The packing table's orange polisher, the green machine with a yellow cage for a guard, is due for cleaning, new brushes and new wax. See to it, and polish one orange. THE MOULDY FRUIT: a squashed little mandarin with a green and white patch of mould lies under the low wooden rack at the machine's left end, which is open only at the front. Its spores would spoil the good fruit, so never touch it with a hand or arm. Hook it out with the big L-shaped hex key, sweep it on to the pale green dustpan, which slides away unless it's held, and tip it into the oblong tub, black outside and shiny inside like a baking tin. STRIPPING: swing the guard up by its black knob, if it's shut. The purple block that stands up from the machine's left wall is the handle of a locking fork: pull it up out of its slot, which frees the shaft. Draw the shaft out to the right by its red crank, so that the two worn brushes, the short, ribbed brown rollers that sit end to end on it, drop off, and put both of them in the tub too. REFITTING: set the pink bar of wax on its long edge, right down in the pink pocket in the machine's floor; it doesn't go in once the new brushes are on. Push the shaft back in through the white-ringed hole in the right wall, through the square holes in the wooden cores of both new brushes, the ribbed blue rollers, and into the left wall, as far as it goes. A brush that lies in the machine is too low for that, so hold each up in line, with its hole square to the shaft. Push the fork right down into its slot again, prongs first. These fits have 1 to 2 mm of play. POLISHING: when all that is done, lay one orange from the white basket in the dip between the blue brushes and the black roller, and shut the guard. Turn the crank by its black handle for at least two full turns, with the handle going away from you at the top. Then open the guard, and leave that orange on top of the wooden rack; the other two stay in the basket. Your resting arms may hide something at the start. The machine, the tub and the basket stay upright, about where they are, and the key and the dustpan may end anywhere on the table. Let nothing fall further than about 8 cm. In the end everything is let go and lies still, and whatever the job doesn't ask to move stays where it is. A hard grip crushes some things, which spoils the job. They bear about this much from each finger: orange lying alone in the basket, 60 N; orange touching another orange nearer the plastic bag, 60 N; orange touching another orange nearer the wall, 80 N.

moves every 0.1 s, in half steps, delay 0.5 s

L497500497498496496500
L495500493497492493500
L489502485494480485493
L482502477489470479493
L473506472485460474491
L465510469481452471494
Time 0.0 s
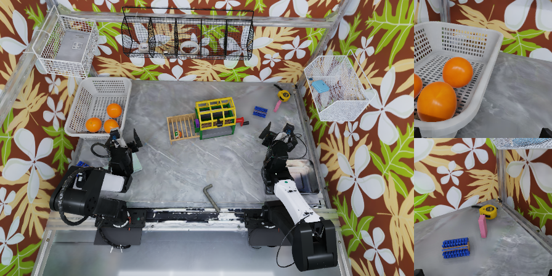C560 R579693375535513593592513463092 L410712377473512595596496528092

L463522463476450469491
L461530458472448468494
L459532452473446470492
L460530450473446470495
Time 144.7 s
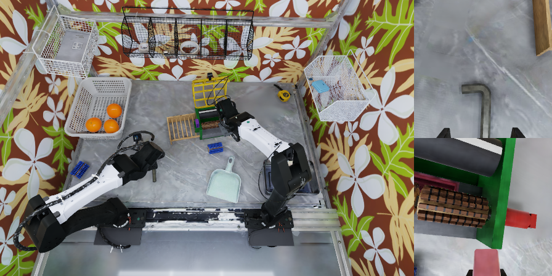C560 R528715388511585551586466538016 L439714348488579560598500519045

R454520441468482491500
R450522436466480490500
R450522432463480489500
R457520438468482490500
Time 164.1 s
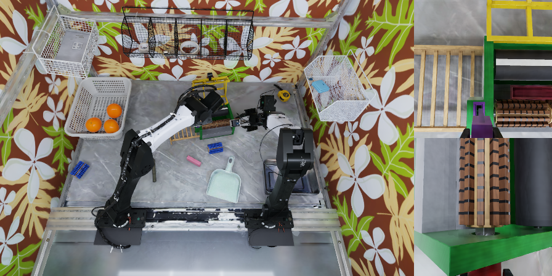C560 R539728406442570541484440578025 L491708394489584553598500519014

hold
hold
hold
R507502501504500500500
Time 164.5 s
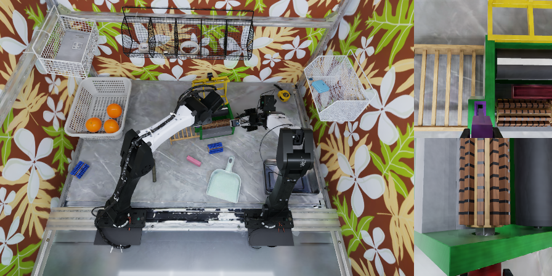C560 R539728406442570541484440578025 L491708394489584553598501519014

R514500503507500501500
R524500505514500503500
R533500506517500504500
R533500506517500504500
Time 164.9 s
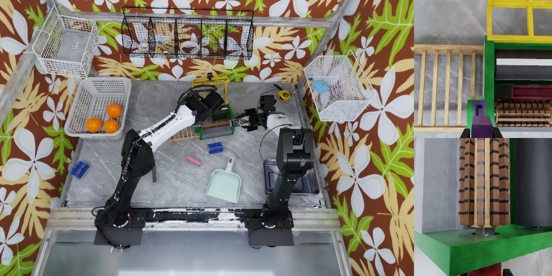C560 R539728406442570541484440578025 L491708395489584553598501519014

R538500508514500503500
R544500508513504499500
R550500510512506497500
R550500510512506497500
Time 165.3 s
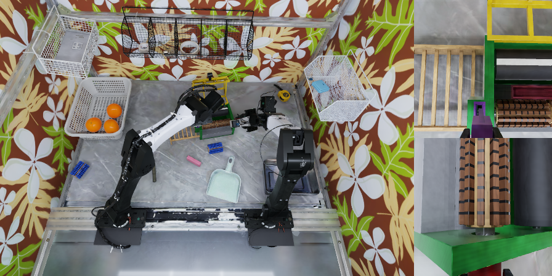C560 R539728406440567544484436575025 L492708395489584553598501519014

R549500508509506496500
R547500509509506496500
R536498509507506495500
R531498507505506496500
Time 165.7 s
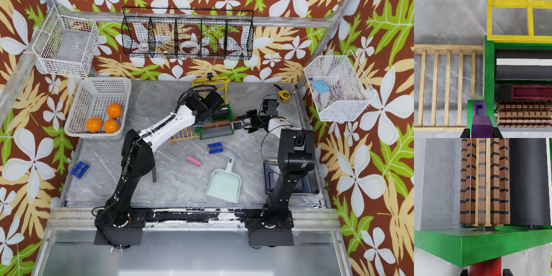C560 R540728406436561547484430570025 L492708395489584553598501519014

R528498506505506496500
R529498507502506495500
R528498506502506495500
R528498506502506495500
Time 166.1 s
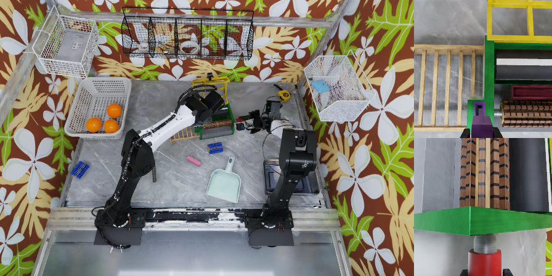C560 R543728407436559549485428568025 L491708395489584553598501519014

R528498506502506495500
R528498506502506495500
R528496506502506495500
R528498506502506495500
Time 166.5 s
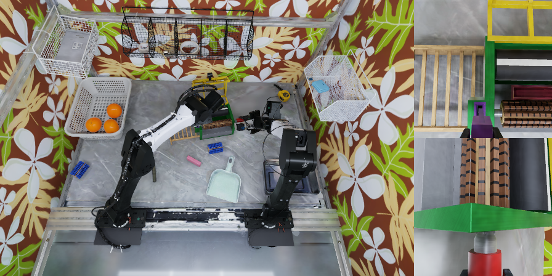C560 R543728407436559550486428567025 L491707395489584553598501519014

R528498506502504495500
R526498504500504496500
R524498505500504496500
R521498504500504496500
R521498504500504496500
R521496504500504496500
R521498504
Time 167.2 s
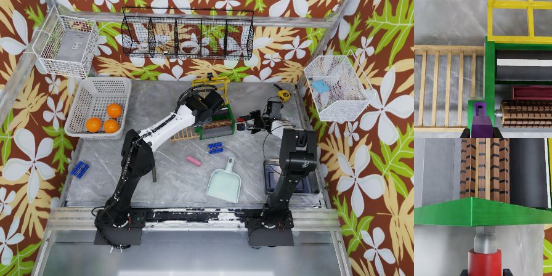C560 R544728407437559550485427567025 L491707395489584553598501519014

R521498504
R521498504500504496500
R519498505
R519498505
R519498503
R517496504
R517496504
R514496503
R522496506506504498500
R529496507511504500500
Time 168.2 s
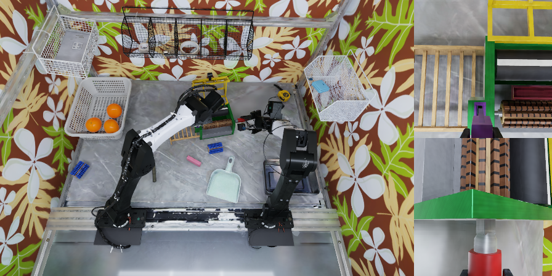C560 R545728407437559550485427567025 L491707395489584553598501519014

R544496512524504501500
R551494513536502504500
R554492516545500505500
R555488518551496507500
R551486518552494506500
R549482519554494506500
R552480520549494503500
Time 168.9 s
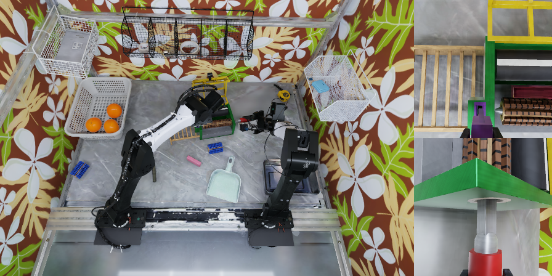C560 R550728408438554556489422562024 L491707395489584553598501519014

R553478519546494502500
R555476518537494500500
R552474515530492499500
R538470514523492499500
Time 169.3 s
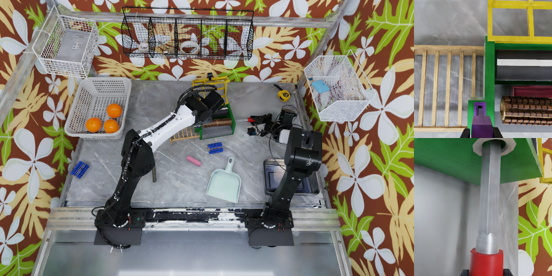C560 R559730410437539567494411545024 L491707395489584553598501519014

R530470514521490498500
R522470512518490497500
R520472511516490498500
R519474509514490498500
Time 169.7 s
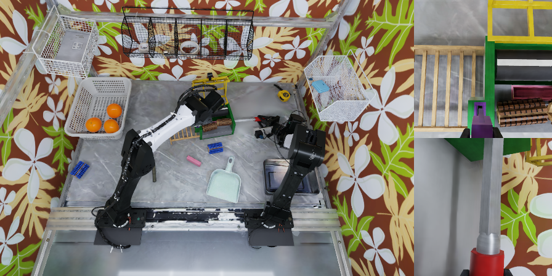C560 R569731412437527573497406533024 L491707395489584553598501519014

R516478506511492500500
R509480505509492501500
R508480503507492501500
R509482505507490501500
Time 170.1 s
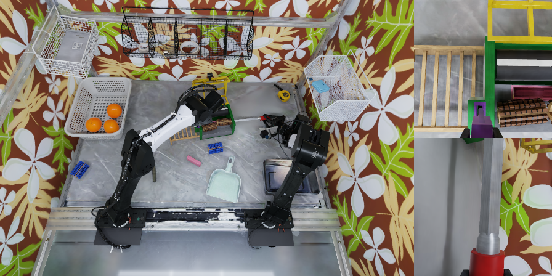C560 R575730414437524574496404528024 L491707395489584553598501519014

R509482505507490501500
R506482504507492501500
R500482500507492501500
R496482502507492501500
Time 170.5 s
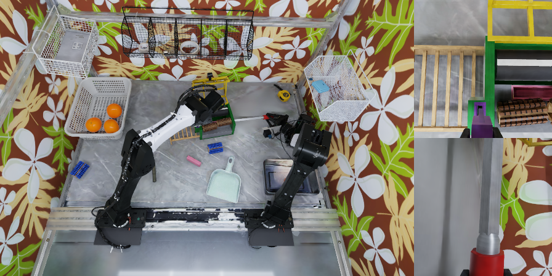C560 R578729414437523574495404526024 L491707395489584553598501519014

R494482500507492501500
R494480500507492501500
R494482500507492501500
R494482500507492501500
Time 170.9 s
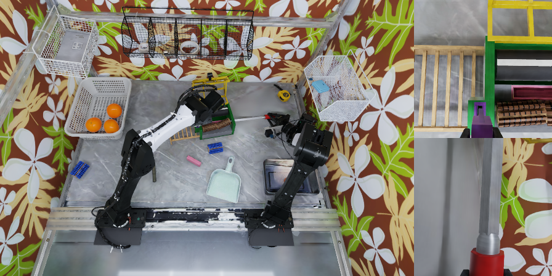C560 R580729415437523574495403526024 L491707395489584553598501519014

R494482500507492501500
R494482500507492501500
R494482500507492501500
R494482502506492500500
R494482502504492500500
R496486500503494501500
R495490498
R495492498
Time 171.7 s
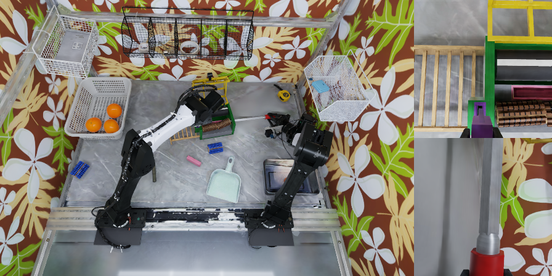C560 R579729415437522574495403525024 L491707395489584553598501519014

R495492498
R495492498
R495492498
R495492498
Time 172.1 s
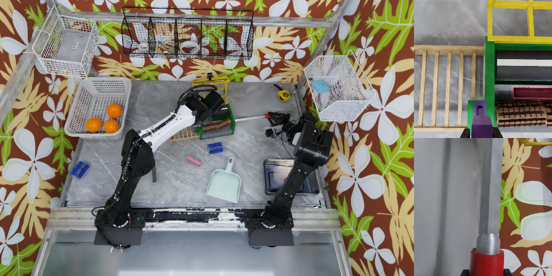C560 R579728415436521574494403523024 L491707395489584553598501519014

R495492498
R495492498
R497492497
R497492497
R497492497
R495492498
R502492499 L500510500
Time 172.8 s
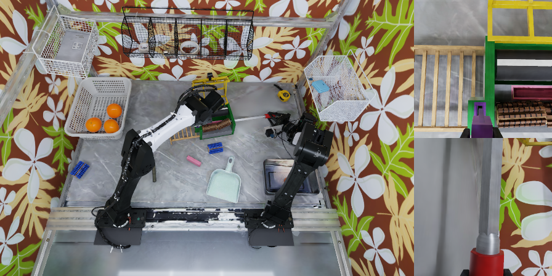C560 R579728415436522573494403524024 L491707395489584553598501519014

R506492500 L501518502
R513490501 L500536500
R518492501 L497550497
R520494502 L497544497
R520498500 L496544495
R516500502 L495554493494500502500
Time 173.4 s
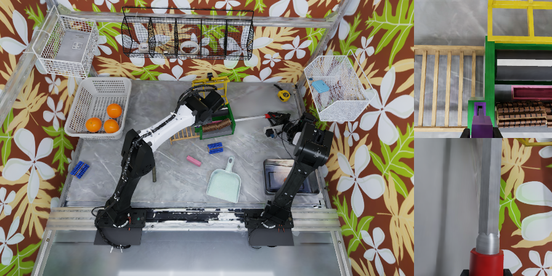C560 R579728415435522573494403523024 L492707395489584554598501519014

R513502501 L494560490490500502500
R513502501 L495566489488502503500
R513502501 L495570487486502504500
R512502502 L494576485484502504500
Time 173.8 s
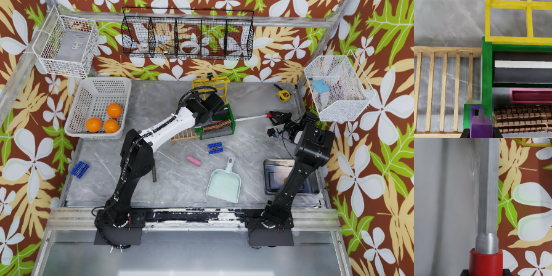C560 R581726416434521572493403522024 L492710396490582556598499519014

R513502501 L493582483483502505500
R513502501 L494584481481502506500
R513502501 L492584480479502507500
R513502499 L491584478477504507500
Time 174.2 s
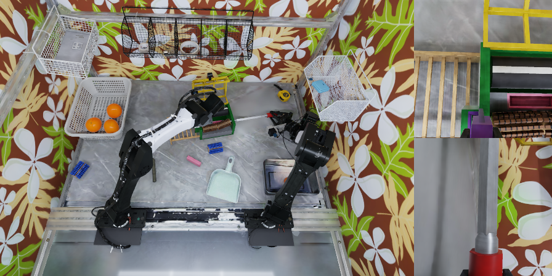C560 R582726416434521572493403522024 L492710397490580559598497520014

R513502499 L490582476477504507500
R511502500 L491582473477504507500
R511502500 L491584473477504507500
R513502501 L489584474475504508500
